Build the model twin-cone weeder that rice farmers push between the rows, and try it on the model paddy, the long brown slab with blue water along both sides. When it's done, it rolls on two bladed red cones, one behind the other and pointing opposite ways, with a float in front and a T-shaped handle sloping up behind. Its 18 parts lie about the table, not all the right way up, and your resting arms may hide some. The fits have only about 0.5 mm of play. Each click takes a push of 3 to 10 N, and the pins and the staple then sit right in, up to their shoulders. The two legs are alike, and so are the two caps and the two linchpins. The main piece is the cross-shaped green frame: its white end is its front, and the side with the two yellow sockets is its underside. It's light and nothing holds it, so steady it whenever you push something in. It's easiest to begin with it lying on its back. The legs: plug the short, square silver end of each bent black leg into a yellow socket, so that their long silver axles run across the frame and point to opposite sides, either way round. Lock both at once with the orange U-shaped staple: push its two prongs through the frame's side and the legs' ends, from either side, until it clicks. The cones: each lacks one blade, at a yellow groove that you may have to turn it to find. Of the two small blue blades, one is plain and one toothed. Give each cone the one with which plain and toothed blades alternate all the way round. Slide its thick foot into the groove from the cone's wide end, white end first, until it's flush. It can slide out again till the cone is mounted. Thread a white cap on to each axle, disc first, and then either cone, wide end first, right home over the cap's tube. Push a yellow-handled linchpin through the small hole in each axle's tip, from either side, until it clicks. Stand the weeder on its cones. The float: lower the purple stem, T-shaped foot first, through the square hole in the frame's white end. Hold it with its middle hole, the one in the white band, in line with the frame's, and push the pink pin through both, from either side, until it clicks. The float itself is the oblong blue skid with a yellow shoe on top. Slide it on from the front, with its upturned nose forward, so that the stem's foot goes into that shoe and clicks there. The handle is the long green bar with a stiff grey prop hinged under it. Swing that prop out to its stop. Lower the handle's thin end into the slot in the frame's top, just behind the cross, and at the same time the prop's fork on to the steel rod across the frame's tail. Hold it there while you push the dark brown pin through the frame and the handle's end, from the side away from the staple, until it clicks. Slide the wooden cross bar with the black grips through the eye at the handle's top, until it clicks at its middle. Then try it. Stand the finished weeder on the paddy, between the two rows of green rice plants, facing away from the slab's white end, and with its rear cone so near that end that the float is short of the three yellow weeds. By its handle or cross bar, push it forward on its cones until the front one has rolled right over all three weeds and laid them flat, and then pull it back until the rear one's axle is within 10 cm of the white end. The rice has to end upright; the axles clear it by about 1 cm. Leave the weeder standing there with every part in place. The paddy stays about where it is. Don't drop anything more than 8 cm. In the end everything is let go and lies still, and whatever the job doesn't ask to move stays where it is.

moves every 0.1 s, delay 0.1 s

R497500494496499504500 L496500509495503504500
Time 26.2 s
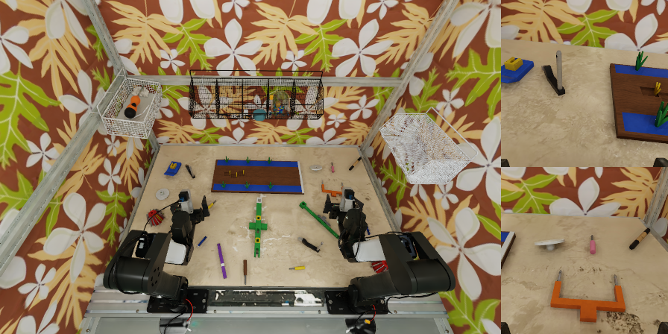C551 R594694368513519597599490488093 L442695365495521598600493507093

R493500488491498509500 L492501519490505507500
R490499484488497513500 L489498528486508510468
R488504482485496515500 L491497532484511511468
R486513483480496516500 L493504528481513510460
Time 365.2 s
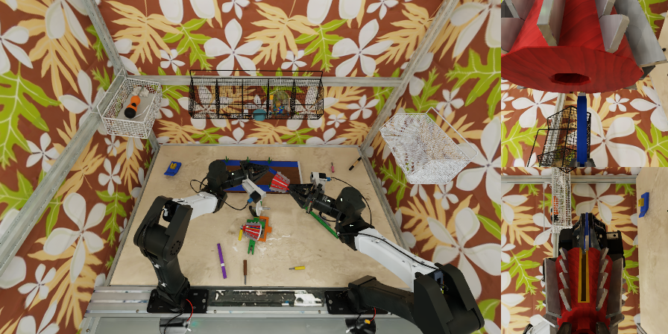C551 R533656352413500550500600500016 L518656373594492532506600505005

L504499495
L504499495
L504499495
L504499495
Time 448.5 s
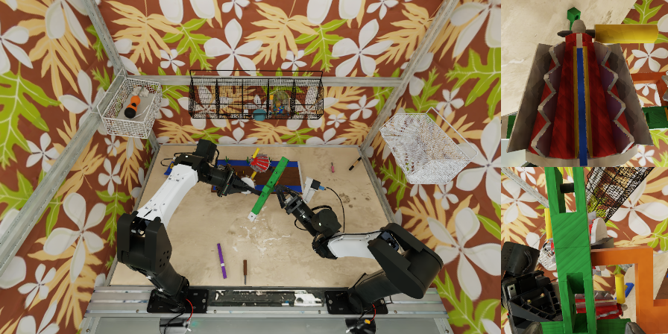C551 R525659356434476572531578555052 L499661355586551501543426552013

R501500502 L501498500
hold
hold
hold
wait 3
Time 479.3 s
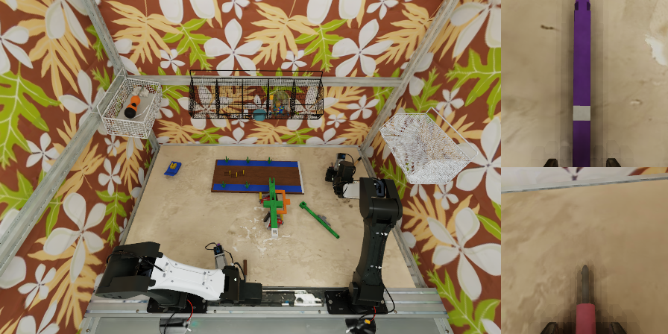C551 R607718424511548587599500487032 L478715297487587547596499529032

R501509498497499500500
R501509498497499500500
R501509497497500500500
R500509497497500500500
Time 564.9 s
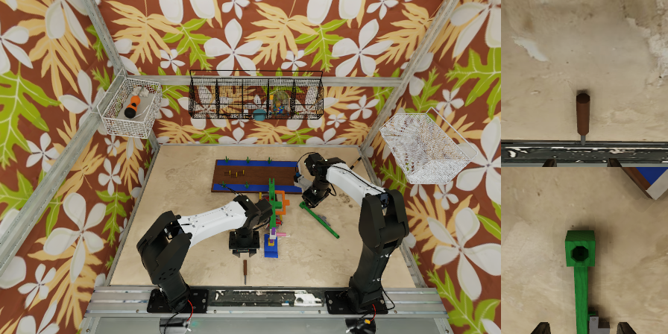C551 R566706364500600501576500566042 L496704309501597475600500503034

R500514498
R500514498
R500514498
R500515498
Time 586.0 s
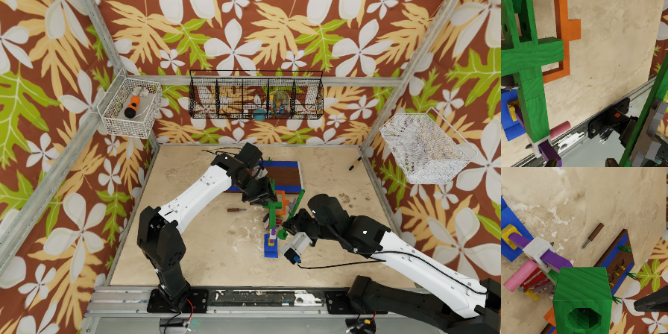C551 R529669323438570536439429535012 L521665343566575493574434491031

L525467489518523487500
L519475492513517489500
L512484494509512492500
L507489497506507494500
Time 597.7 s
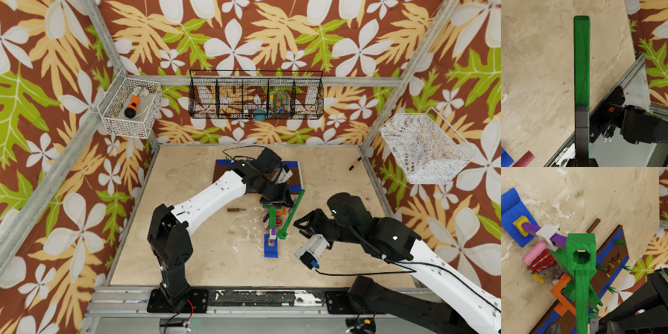C551 R537659318438570536439428533030 L536665339572569489562430466008

R499500502500500505500 L486498494499498498493
R498499505500500509500 L473497488498497496493
R496498507501500513500 L461496483498495494493
R493496507503498517509 L457487484499493490493
R489494508504497519509 L459482486500492486493
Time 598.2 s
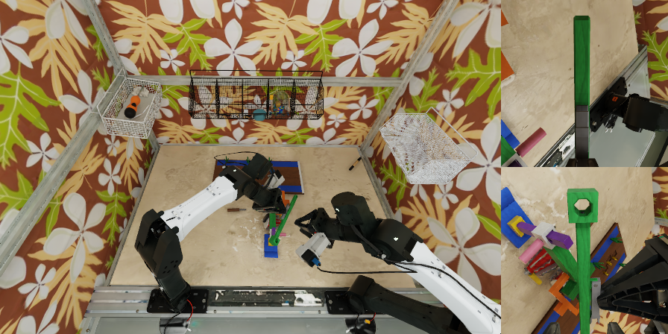C551 R538660320433564537446424535034 L526667334573567489562427471008

R489492507504496517505 L471485489500493487493
R488490507505495518500 L472487489498492486493
R488489508506495519500 L471488488497492484493
R490491506505496517500 L472490489497492486493
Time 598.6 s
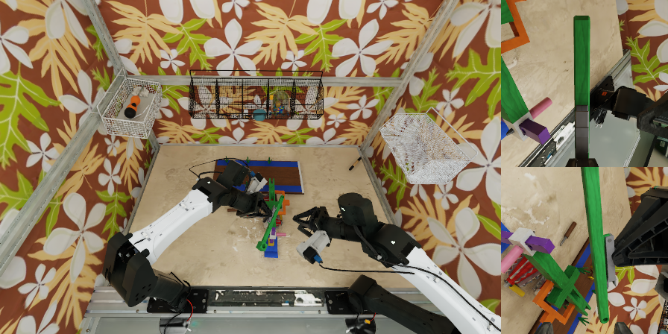C551 R537659322424553537457415532039 L515665329582557494555420477008

R489488507506495518500 L474485488497492483493
R489486509507494520500 L476483488496493481493
R490487511509494521500 L475485488494493480493
R489486510510493521500 L479484488494494479493
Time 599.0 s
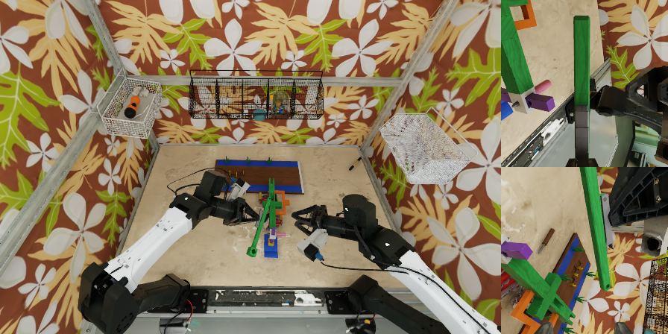C551 R535659325416539537470408527039 L505662325590544501544411486008

R489482508512491521500 L487483490495496479493
R489480509513491520500 L492483492495498479493
R490481509514491519500 L499481496495499479493
R490481508515490518500 L504481499495499480493
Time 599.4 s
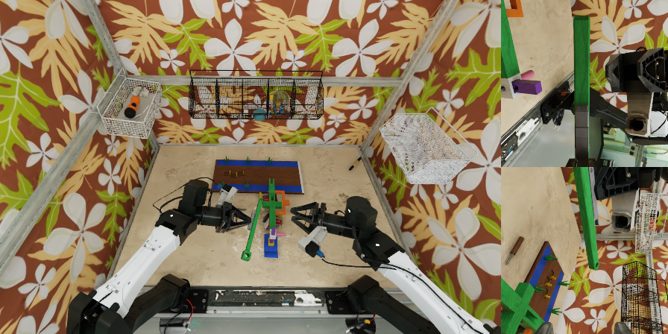C551 R533656328408519534485402515039 L501660322596527503527404494008

R492484509515490516500 L512480502496500480493
R493482508516490515500 L518477505497501481493
R496483504513493511500 L522478507500501484493
R498484498510495508500 L522480508501501488493
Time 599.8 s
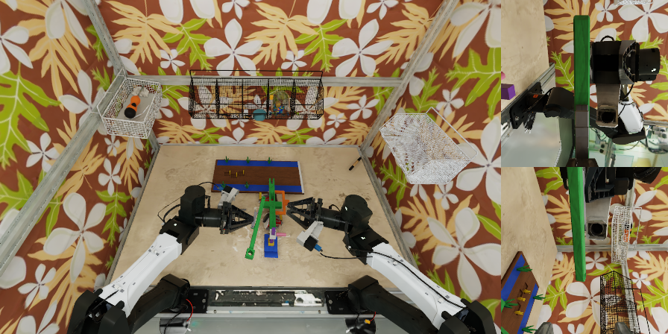C551 R530656333404506528495400505039 L505658323599511501511401500008

R500487496507498506500 L518483508502499491493
R500494497503499503500 L514487509502497493493
L511489508502497494493
R501502499 L509491508502496495493
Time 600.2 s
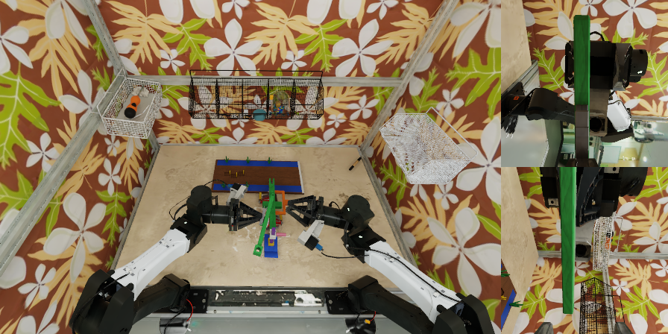C551 R530652332403500525499400498039 L511655324600505498505400500008

R501502500 L508492508501497496493
R501502500 L508492507501497496493
R501502500 L509492508501497496493
R501502500 L507491506502497496493
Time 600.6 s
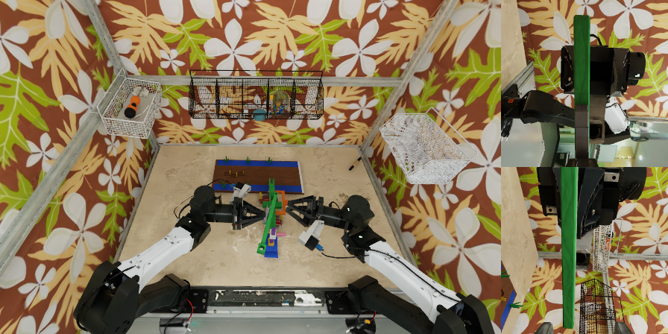C551 R530652332403500525499400498039 L513655325600504498504400502008

R501502500 L504490506503496496493
R501502500 L501489505503496497493
R501502500 L501491505503497497493
L501492504502497498493
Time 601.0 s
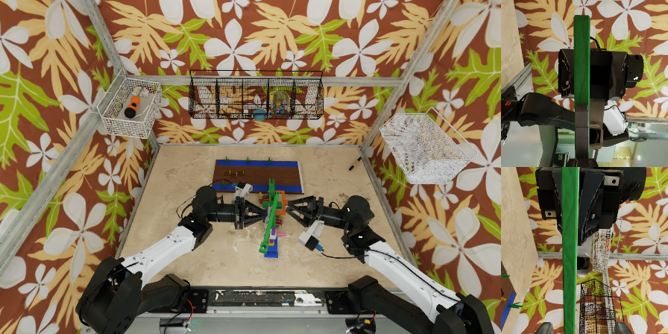C551 R530653332403500525499400498039 L514655326600503498503400502008

L501492504502497498493
L501492504502497498493
L501492504502497498493
L501492504502497498493
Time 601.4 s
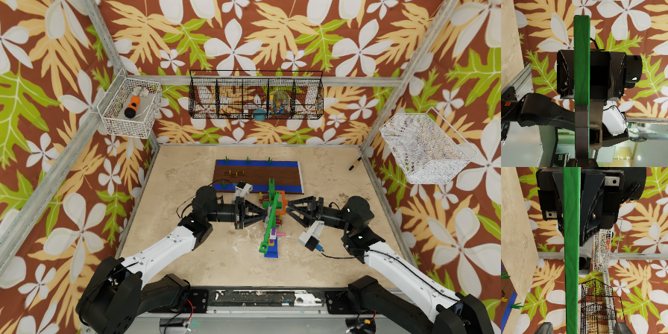C551 R530653332403500525500400499039 L514655326600502498503400501008

L501492504502497498493
L501492504502497498493
L500492503502498498493
L500493502502498498493
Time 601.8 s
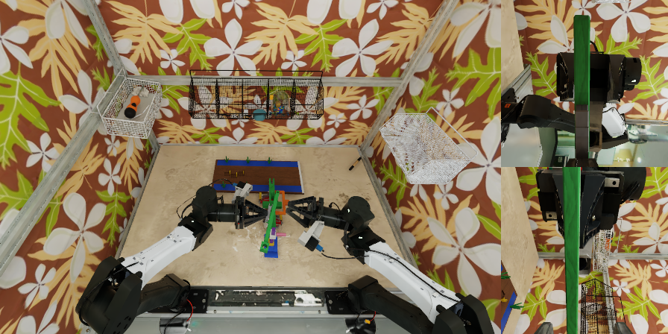C551 R530653331403500525500400499039 L514655326600502500502400501008

L500494501
L500495500
L500496500
L499496499
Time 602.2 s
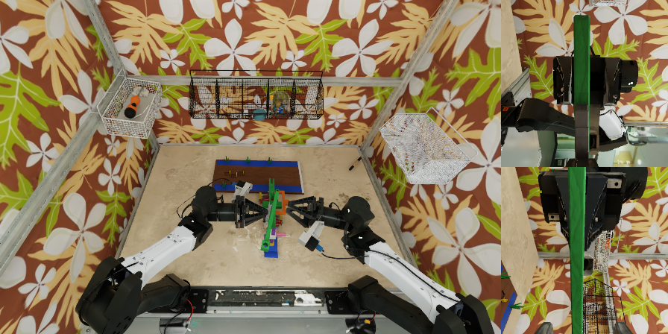C551 R530653331403500525500400499039 L514654327600502501501400501008

L499496499
L499496499
L499496499
L499496499
L499497499
L499497500
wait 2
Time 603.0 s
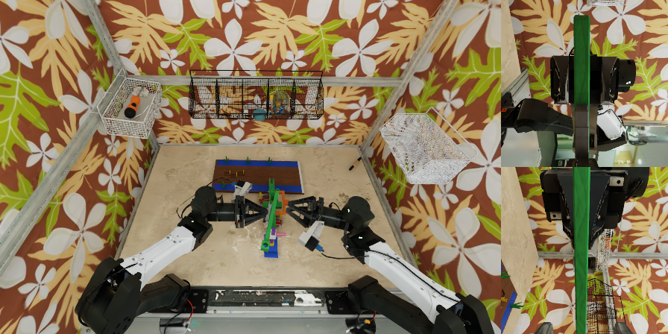C551 R530653332403500525500400499039 L514653327600501501501400500008

hold
R491500503
R483500505
R483500506
R482497507500501501500
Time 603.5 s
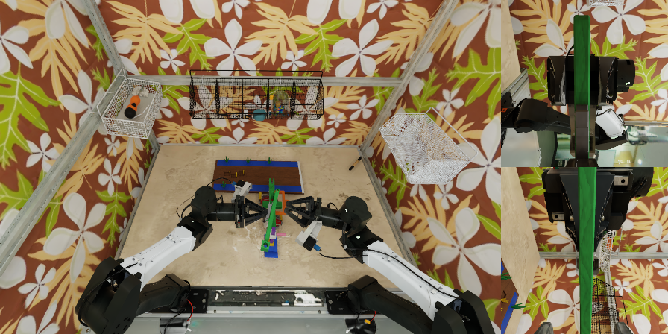C551 R527655332403501525499400501039 L514653327600501501501400500008

R484491508502501502500
R484489507503501502500
R486488507503501502500
R488488505503501502500
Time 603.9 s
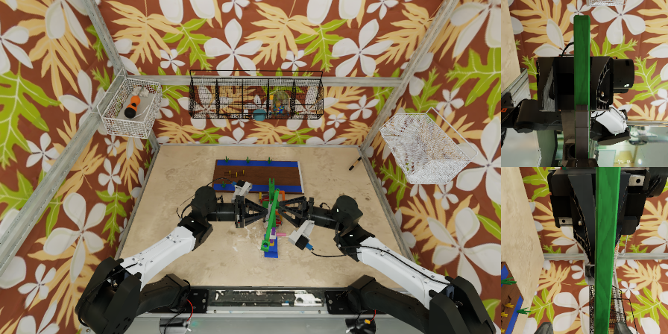C551 R523656333403502526499400502039 L514653327600501501501400500008

R488488505503500502500
R488489505502500502500
R487489505
R489489504
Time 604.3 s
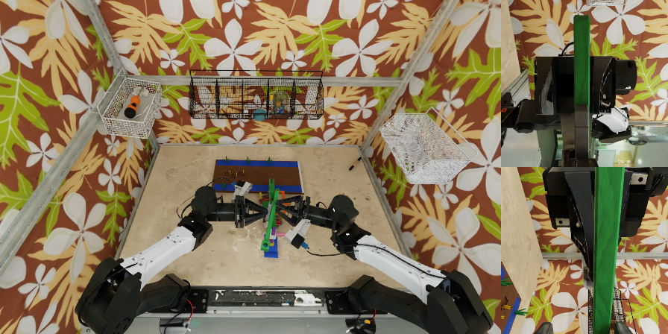C551 R520656334404501527499400501039 L514653327600501501501400500008

R492489503503499502500
R495489503503499502500
R495490502
R495490502
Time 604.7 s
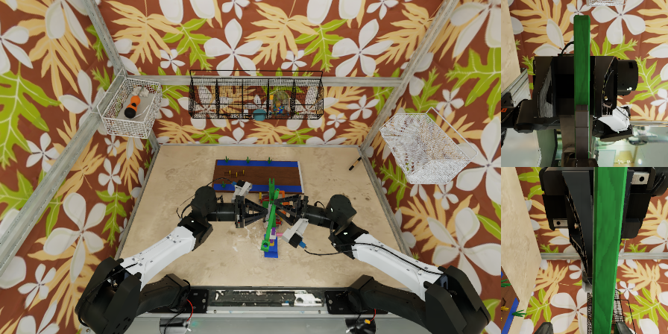C551 R520656335404501527499400501039 L514653327600501501501400500008

R495490502
R495491501
R496490501
R496491501
R496491501
R496491501
R496491501
R496491501
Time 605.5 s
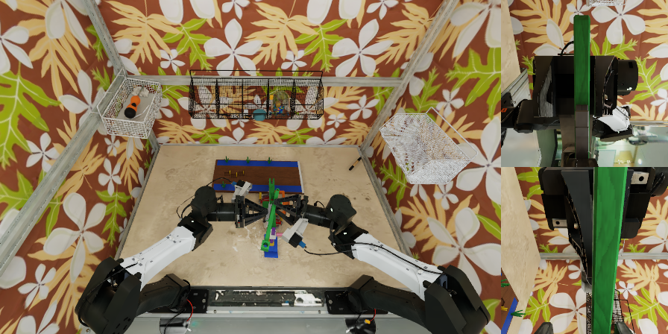C551 R519655335404500527500400500039 L514653327600501501501400500008

R496492501
R497495500
R498498499
R498500499
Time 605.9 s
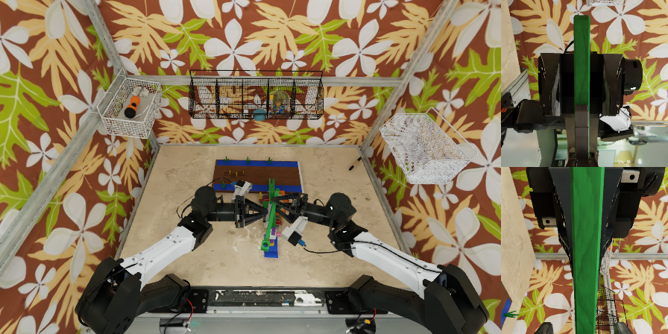C551 R519653336404499527501400499039 L514653327600501501501400500008

R498500499
R498500499
R499499499
R499499499
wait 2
R499500499499500499461
R499500499499500499461
R499501499499500499484
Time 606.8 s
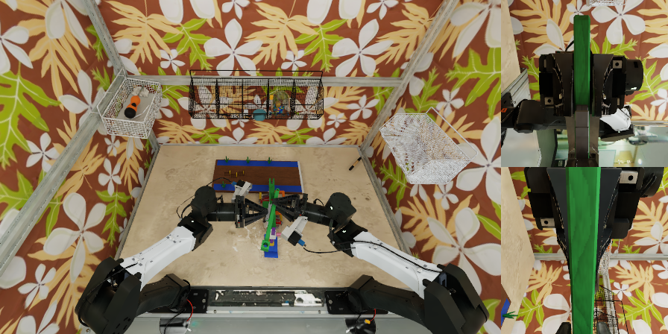C551 R518653336404499526501400499009 L514653327600500501501400499008

R499501499500500499492
R500501499500500499492
R500501499500500499492
R499501499
R499502499
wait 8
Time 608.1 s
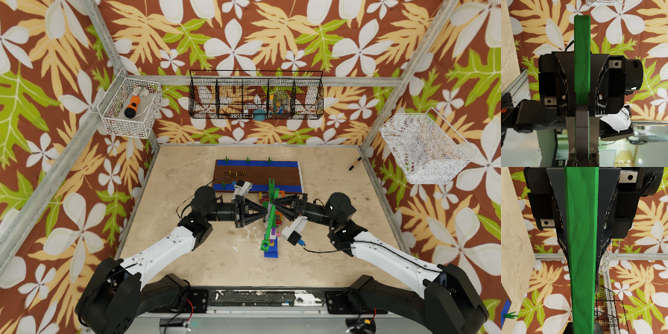C551 R518653336404499526501400499009 L514653327600500501500400499007

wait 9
L499501500500493500493
L498501500500487500493
L496501501500481500493
R500502500 L496502501500478500493
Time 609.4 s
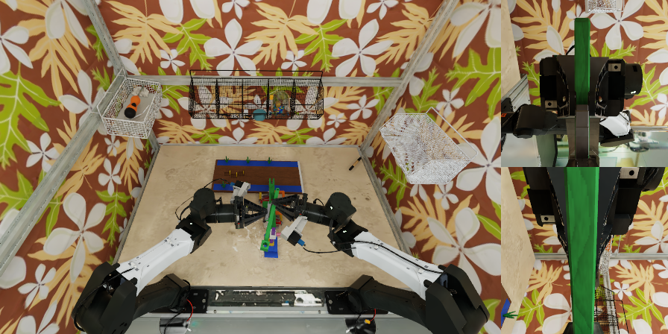C551 R518652335403499526501400499009 L513652326599501512501400499007

R501503501 L495503503500477499493
R501504502 L495504504499476499493
R501504502 L495504504499476499493
R501504502 L495504504499476500493
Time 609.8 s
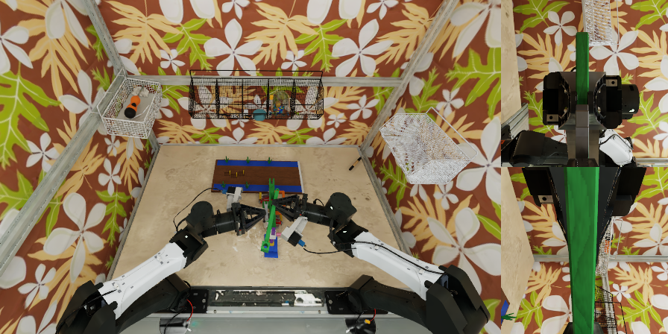C551 R518652335403499526501400498009 L512652326594500535501400498007

R501504502 L495504504499476500493
R501504502 L495504504499476500493
R500505502 L494505504499476500493
R500505502 L494505504499476499493
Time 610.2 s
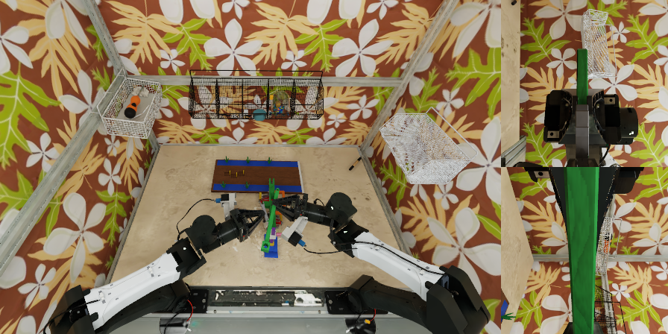C551 R518652335403498526501400498009 L511652325584500554501400498007

R500505502 L494506503499477499493
R500505502 L494506502499477499493
R500505502 L494505501500477500493
R500505502 L494504502500477499493
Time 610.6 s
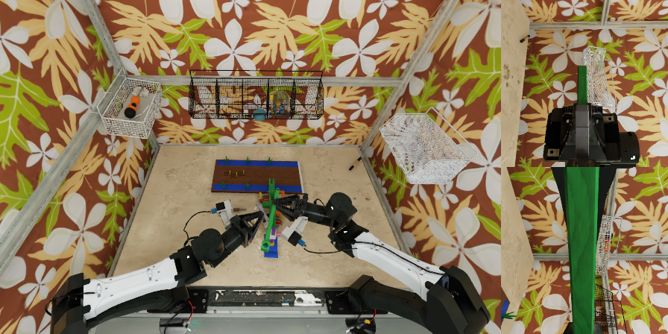C551 R518652334403499525501400499009 L510652324571500571501400499007

R500504503 L493502504501483499493
R501504506 L493500507501487499493
R501503506500503500492 L493499508501491499493
R501502506 L494501508501493500493
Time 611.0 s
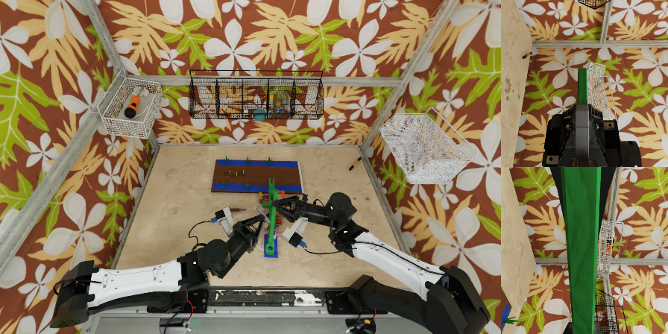C551 R518652334403500524500400499009 L511653323564500577500400499007

R501502506 L494502508501494501493
R501502505 L494502507501495501493
R501502505 L494502507501495501493
R501502505 L494502507501495501493
R501502505 L494502507501495501493
R501502505 L494502507501495501493
R501502505 L495502507501495501493
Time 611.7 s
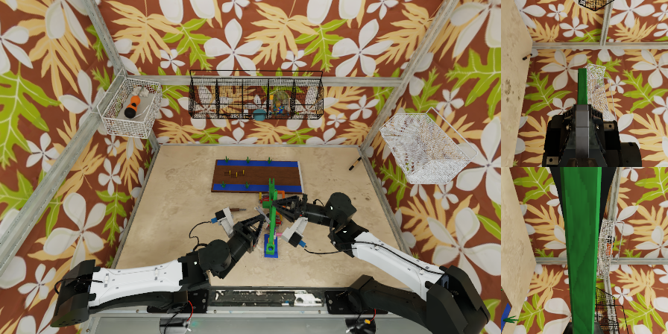C551 R518653334403499524500400499009 L511653323564500577500400499007

R501501504 L495501506501495501493
R501501503 L495501505501496501493
R502501503 L495501505501496501493
R502501503 L495501505501496501493
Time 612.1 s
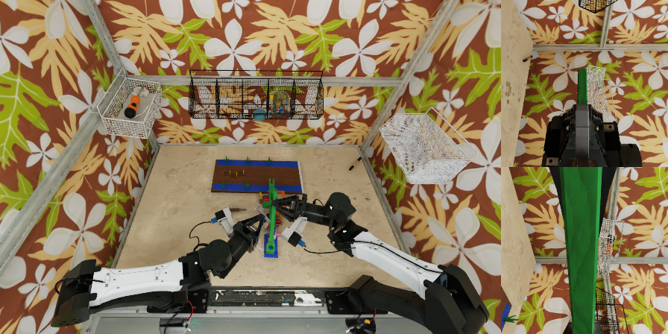C551 R518653334403499524500400499009 L510653323563500578500400499007

R501501503 L498501502501498500520
R502501503 L500501500500500500520
R502501502 L499501496500501500516
R502498500 L500502490500504500500
R502497500 L495502482500505500500
